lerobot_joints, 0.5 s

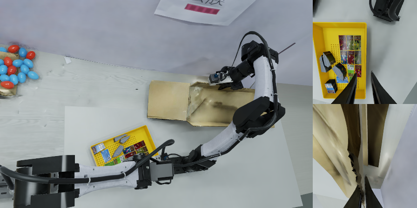R joints -24 112 106 -92 0 -118, 306 -447 171, -12 6 -99, 99 8 -11, 4. L joints -91 99 69 -45 -5 -19, 7 -56 88, 9 -27 -96, -95 -31 0, 28. Camera -2 204 917, 27 -39 -88, -12 -92 38
{"right_j1.pos": -23.9, "right_j2.pos": 111.8, "right_j3.pos": 106.2, "right_j4.pos": -92.3, "right_j5.pos": 0.0, "right_j6.pos": -118.0, "right_grip.pos": 4, "left_j1.pos": -91.4, "left_j2.pos": 98.8, "left_j3.pos": 68.5, "left_j4.pos": -44.7, "left_j5.pos": -5.1, "left_j6.pos": -18.8, "left_grip.pos": 31}

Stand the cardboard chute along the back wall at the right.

{"right_j1.pos": -23.6, "right_j2.pos": 111.2, "right_j3.pos": 103.5, "right_j4.pos": -88.3, "right_j5.pos": -1.5, "right_j6.pos": -117.4, "right_grip.pos": 20, "left_j1.pos": -91.6, "left_j2.pos": 99.8, "left_j3.pos": 66.1, "left_j4.pos": -41.2, "left_j5.pos": -5.1, "left_j6.pos": -18.8, "left_grip.pos": 29}
